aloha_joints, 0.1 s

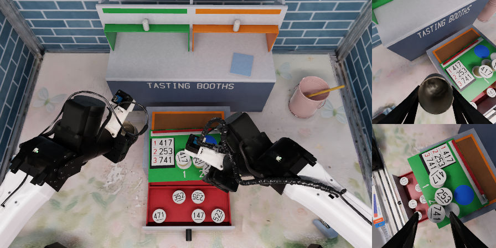R joints 41 79 69 -53 -13 -24, 224 -57 188, 18 47 -86, 93 -37 0, 57. L joints -25 70 67 -47 2 6, 300 154 231, 56 -31 -77, -53 -85 -4, 55. Camera 2 -4 867, 45 1 -89, 1 -100 -1
[-0.444, 1.230, 1.170, -0.814, 0.034, 0.113, 0.59, 0.715, 1.382, 1.211, -0.922, -0.235, -0.419, 0.61]

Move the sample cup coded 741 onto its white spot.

[-0.444, 1.230, 1.170, -0.815, 0.034, 0.113, 0.53, 0.714, 1.385, 1.209, -0.919, -0.216, -0.418, 0.62]
